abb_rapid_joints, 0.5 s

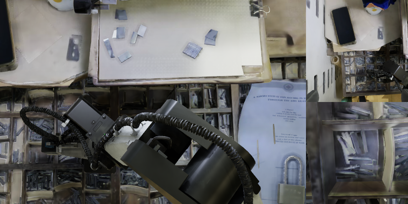R joints 53 134 67 -2 -8 -37, 244 136 -125, 9 36 -93, 99 1 10, 22. L joints 12 76 98 -83 7 10, 275 269 306, 49 -2 -87, -1 -100 2, 94. Camera 50 -1 799, 32 0 -95, 1 -100 0
T_ROB_R: MoveAbsJ [53.3,134.3,67.2,-2.5,-8.1,-36.9], vmax, fine, tool0;
T_ROB_R: g_MoveTo 22.0;
T_ROB_L: MoveAbsJ [11.8,76.1,97.8,-83.1,6.8,10.2], vmax, fine, tool0;
T_ROB_L: g_MoveTo 94.0;

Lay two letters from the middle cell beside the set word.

T_ROB_R: MoveAbsJ [52.9,131.3,66.0,-3.1,-8.0,-37.3], vmax, fine, tool0;
T_ROB_R: g_MoveTo 4.3;
